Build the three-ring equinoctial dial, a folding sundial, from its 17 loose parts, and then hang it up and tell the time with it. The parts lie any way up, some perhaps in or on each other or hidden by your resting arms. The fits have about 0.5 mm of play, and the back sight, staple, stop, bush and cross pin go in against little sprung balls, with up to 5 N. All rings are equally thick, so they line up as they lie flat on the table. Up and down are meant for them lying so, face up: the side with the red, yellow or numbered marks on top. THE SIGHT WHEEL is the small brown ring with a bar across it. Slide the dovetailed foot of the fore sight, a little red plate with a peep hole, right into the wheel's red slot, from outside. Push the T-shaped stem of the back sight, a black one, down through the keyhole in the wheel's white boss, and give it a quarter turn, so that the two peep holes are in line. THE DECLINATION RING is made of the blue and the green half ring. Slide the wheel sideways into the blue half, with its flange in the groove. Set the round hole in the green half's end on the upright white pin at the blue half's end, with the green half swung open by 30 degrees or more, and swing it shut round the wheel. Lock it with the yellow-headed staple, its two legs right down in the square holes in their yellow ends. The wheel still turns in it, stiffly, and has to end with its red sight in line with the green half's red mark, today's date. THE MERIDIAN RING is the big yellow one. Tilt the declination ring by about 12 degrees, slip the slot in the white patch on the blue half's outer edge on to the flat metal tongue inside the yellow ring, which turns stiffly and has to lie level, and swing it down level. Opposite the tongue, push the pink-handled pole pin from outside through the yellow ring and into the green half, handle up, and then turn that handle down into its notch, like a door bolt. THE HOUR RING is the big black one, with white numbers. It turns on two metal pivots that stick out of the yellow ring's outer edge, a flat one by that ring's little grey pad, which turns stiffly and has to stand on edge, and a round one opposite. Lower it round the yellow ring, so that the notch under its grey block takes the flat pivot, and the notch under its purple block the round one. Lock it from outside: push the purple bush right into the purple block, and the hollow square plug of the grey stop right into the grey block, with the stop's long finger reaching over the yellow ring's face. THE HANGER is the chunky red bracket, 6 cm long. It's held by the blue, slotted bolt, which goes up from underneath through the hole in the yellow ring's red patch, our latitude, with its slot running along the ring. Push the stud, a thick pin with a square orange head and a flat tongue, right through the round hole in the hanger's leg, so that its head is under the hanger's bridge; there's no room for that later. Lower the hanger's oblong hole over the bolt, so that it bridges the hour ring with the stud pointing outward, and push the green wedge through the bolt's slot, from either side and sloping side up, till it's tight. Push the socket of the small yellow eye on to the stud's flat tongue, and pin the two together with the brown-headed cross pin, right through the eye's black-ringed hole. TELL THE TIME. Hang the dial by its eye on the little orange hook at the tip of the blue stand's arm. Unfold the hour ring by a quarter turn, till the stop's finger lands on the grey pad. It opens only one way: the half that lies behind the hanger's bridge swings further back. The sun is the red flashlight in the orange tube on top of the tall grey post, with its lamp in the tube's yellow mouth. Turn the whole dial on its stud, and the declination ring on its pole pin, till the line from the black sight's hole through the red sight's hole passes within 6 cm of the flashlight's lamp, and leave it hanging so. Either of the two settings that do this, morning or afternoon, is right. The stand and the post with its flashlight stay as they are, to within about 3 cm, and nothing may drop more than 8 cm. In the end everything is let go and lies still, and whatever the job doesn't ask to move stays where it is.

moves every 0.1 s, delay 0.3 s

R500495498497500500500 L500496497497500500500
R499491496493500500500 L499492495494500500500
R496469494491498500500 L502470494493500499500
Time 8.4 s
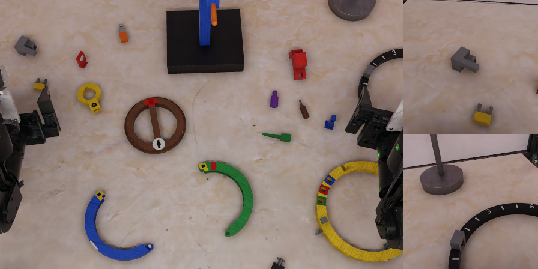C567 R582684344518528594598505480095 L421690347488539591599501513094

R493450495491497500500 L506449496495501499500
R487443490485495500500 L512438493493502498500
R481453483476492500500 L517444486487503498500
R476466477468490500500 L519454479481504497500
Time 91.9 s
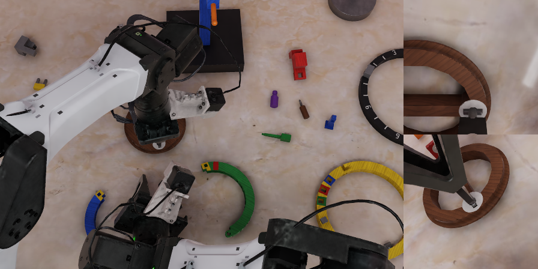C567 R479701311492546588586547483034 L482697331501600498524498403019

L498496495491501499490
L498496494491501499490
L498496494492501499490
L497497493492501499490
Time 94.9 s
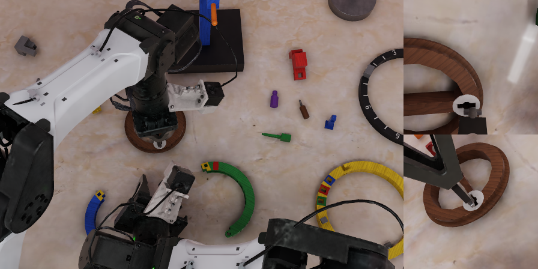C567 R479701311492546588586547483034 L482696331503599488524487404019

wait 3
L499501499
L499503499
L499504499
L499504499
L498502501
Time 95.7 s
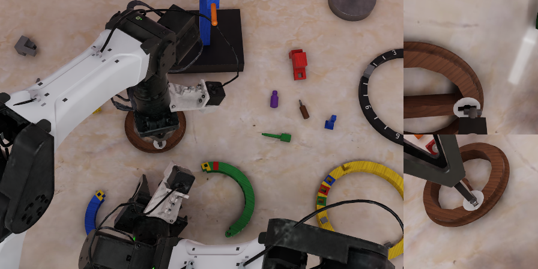C567 R479701311492546588586547483034 L482697331503599488525488404019

L497502503501499500490
L497502504
L497502505
L497502506
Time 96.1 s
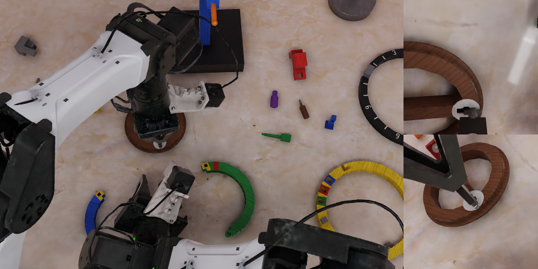C567 R479701311492546588586547483034 L482697330503599488525487404019

L498502507
L499502506
L500501506502500500490
L500502506503500501490
L500501505504500501490
L499502506505500501490
L498502505506500501490
L498502505506500502490
L498502505506500503490
L498502505506500503490
L498502505507500502490
L498502505507500502490
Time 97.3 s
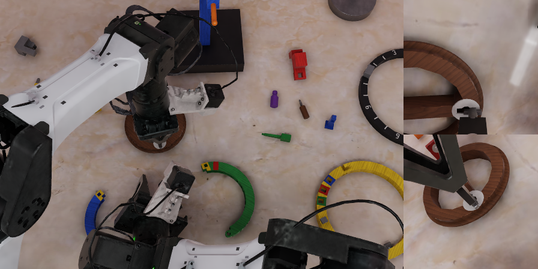C567 R479701311492546588586547483034 L482697330503599490525489404019

L498502505506499502490
L499502505506499502490
L499502504506499502490
L499502504506500502490
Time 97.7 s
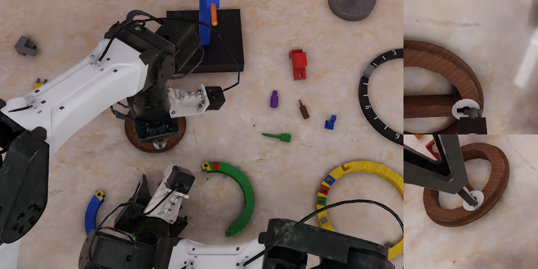C567 R479701311492546588586547483034 L482697330502600493525493403019

L499502505505500502490
L499503505505500502490
L499503504505500502490
L499505504505500502490
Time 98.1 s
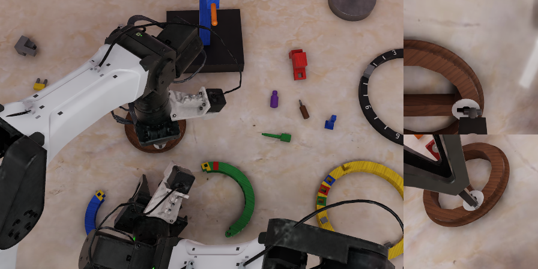C567 R479701311492546588586547483034 L482697330501600497525497403019

L499506504504500501490
L499509504
L499512504
L498514503500499502490
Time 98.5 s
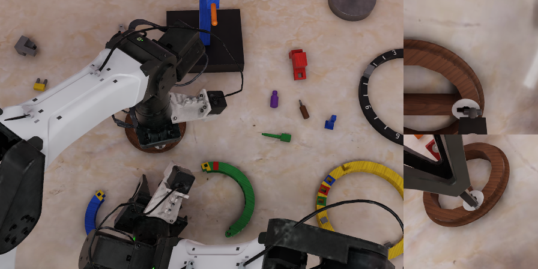C567 R479701311492546588586547483034 L482697329501600500525499403019

L498517502
L497519500498499503490
L496521499498500504490
L495524498497500504490
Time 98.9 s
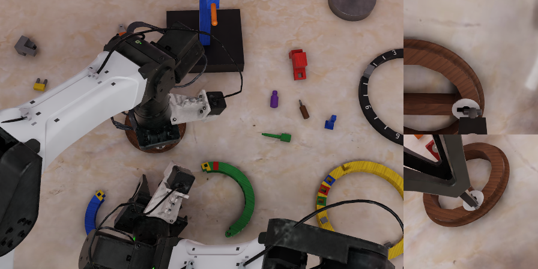C567 R479701311492546588586547483034 L482697329501600501525500403019

L494526497496500504490
L494526497496500504490
L494526497496500504490
L496522499497500504490
L497518501498500503490
L498514503499500502490
L499511504501500502490
L499511504
L499511504
L499511504
L499511504
L499511504
L499511504
L499511504
L499511504
L499511504
L499511504
L499511504
L499511504
L499511504
L498510504499500501490
L497509505498499501490
L497508505497499500490
L498507504496500501490
L498506504496500500490
L498505504495500500490
L498504503495500499490
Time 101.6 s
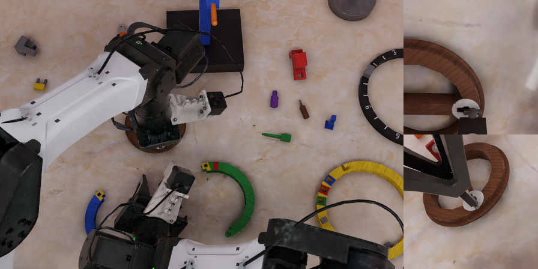C567 R479701311492546588586547483034 L482697329501600501525501403019

L498503503494500499490
L498502503494500499490
L499501503495500499490
L499500503495501499490
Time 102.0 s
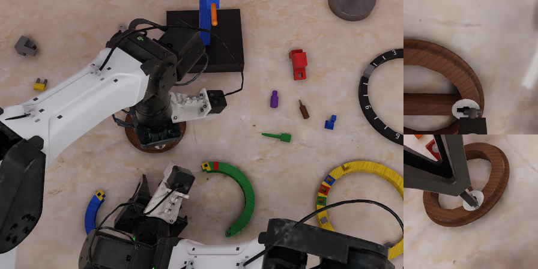C567 R479701311492546588586547483034 L482697329501600499526498403019

L499499503495501499490
L499498503495501498490
L498497502495501498490
L497496501494501498490
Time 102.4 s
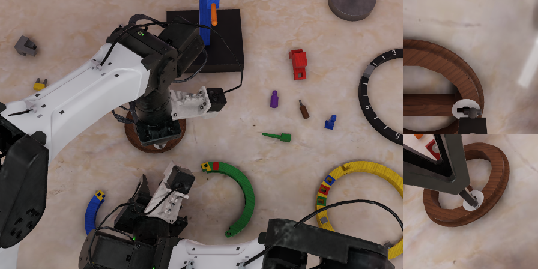C567 R479701311492546588586547483034 L482697330501600496526496404019

L498495500494501499490
L498495500494500499490
L497495499494500499490
L497497499494500499490
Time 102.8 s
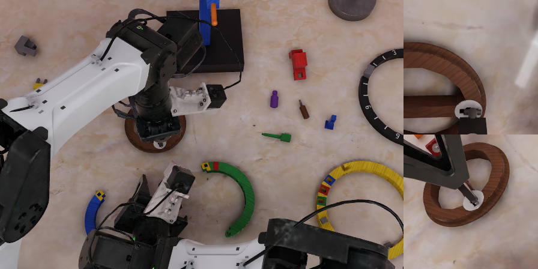C567 R479701311492546588586547483034 L482697331502600494526494404019

L496498499495501499490
L497498498496501499490
L497498498496501500490
L497498499496501500490
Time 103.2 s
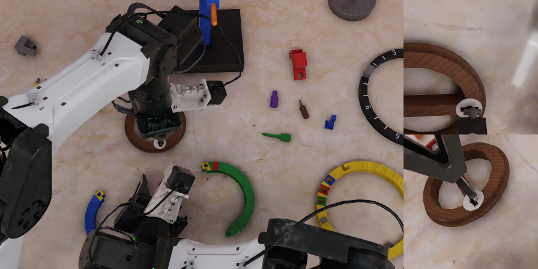C567 R479701311492546588586547483034 L483696331503600492526491404019

L498499499497501500490
L498500499
L499500498
hold
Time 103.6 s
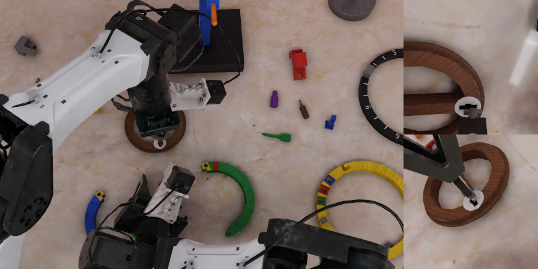C567 R479701311492546588586547483034 L482696331503599489526489404019

hold
hold
hold
L501502501
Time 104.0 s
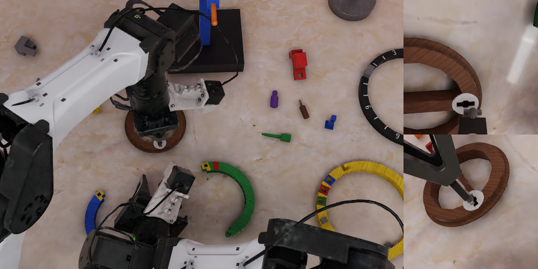C567 R479701311492546588586547483034 L482696330503599488525487404019

L502504500
L502505500
L503506500
L502507500
L502507499
L500506500
L498506501
L498506502
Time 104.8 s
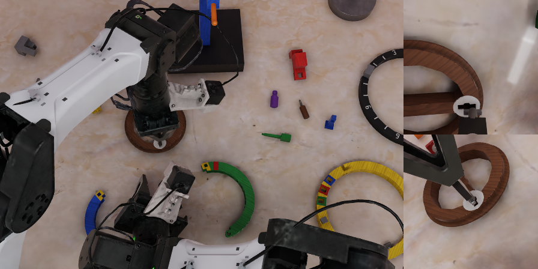C567 R479701311492546588586547483034 L482696331503599488525487404019

L498506503
L498505504
L499502505502500500490
L500501504503500500490
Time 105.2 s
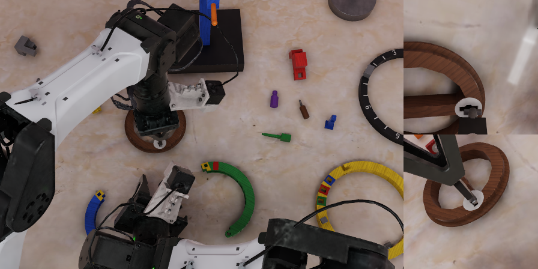C567 R479701311492546588586547483034 L482697331503599488525487404019

L501501503504500500490
L501501502505500501490
L501501502506500501490
L501501501507500501490
L500501501507500502490
L500501502507499502490
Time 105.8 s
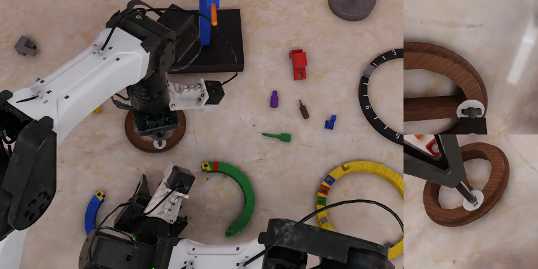C567 R479701311492546588586547483034 L482697331503599487525487404019

L501501502508499502490
L500501501508499503490
L500501501508499503490
L500502501508499503490
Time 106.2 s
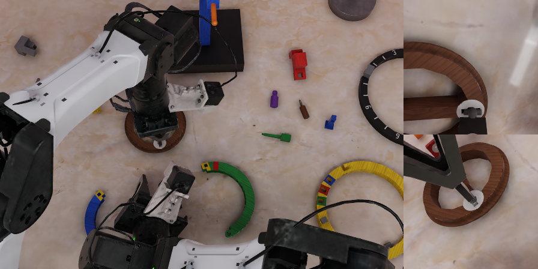C567 R479701311492546588586547483034 L482697331504599489525489404019

L500502501507499503490
L500502501507499503490
L500502501507499503490
L500502500508499502490
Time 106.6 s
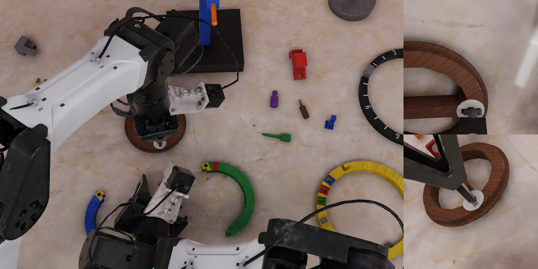C567 R479701311492546588586547483034 L482697331503600493525493403019

L500502501507499502490
L500504501505499501490
L500505501503499501490
L500508501
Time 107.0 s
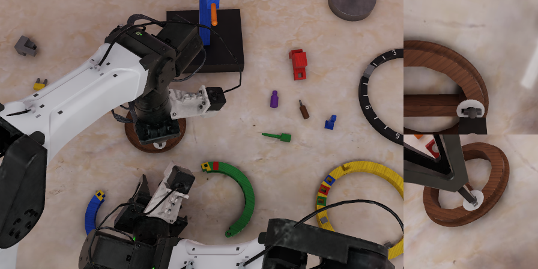C567 R479701311492546588586547483034 L482697330501600498525498403019

L500511501
L499514500500500502490
L498516499
L498518498498500503490
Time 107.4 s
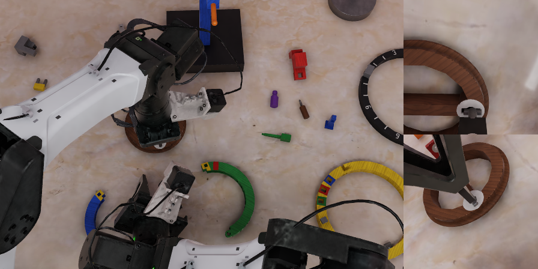C567 R479701311492546588586547483034 L482697330501600501525500403019

L497521496497500503490
L496523495497500504490
L495526494496500504490
L495526494496500504490
L495526494496500504490
L497522496497500504490
L498518498498500503490
L499514500499500502490
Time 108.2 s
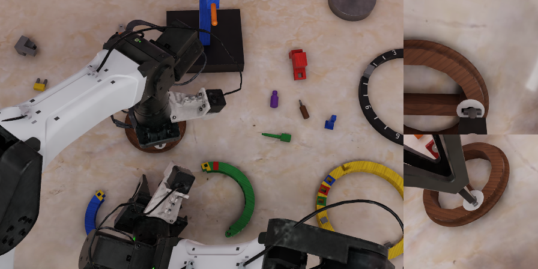C567 R479701311492546588586547483034 L482697330501600501525501403019

L500511501500500502490
L500511501
L500511501
L500511501
L499511502
L500511501
L500511501
L499511501
L500511501
L500511501
L500511501
L499511501
L500511501
L500511501
L499510501499499501490
L498509501497499501490
L498508501496499500490
L499506501495500500490
L499505501495500500490
L499504501494500500490
L499503500494500499490
L499502501494500498490
L499501500495500498490
L500499500494501498490
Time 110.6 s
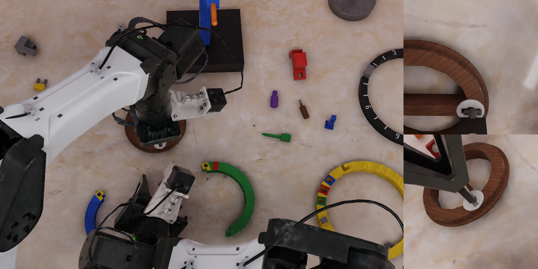C567 R479701311492546588586547483034 L482697330500600500525499403019

L499498500494501499490
L499497500494501498490
L499496498494501498490
L499495497494501498490
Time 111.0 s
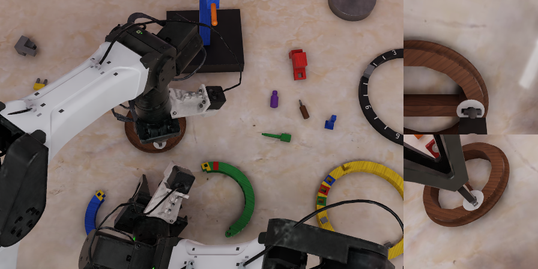C567 R479701311492546588586547483034 L482697331501600496526496403019

L500494498494501498490
L500494499494500498490
L500496499495500498490
L499497498495500498490
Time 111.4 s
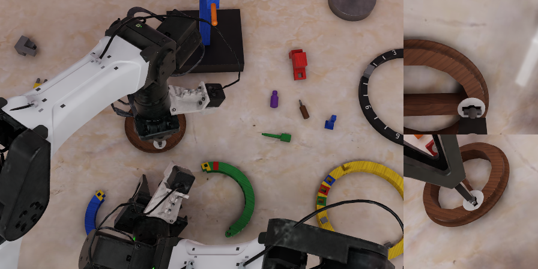C567 R479701311492546588586547483034 L482697331502600493526493404019

L499498497496501498490
L500498497496501498490
L500498498497501498490
L500498498497501499490
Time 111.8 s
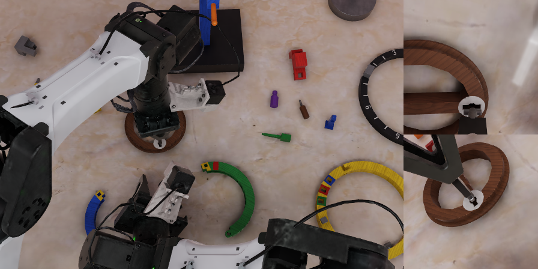C567 R479701311492546588586547483034 L482696331502600491526491404019

L500498499
hold
hold
hold
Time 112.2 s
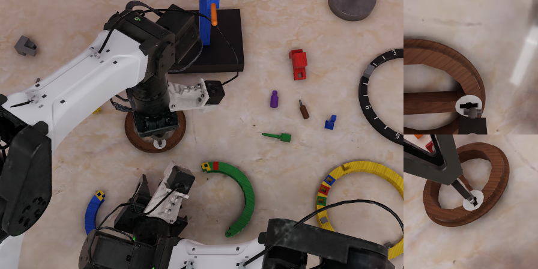C567 R479701311492546588586547483034 L482696331503599490525489404019

hold
hold
hold
hold
